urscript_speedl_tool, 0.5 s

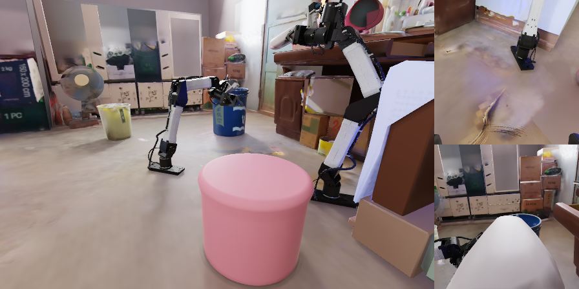R 331 -138 1017, -34 -11 93, 93 6 35, 56. L 114 177 1217, 73 30 -61, -59 -16 -79, 93. Camera 512, 0 32 95, 100 0 0

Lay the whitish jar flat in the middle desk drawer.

speedl(in_tool([0.117, 0.148, 0.004, -0.50, 0.40, -0.16]), a=5) # right
rq_move(215) # right
speedl(in_tool([-0.067, -0.033, -0.119, 0.58, -0.32, -0.41]), a=5) # left
rq_move(2) # left
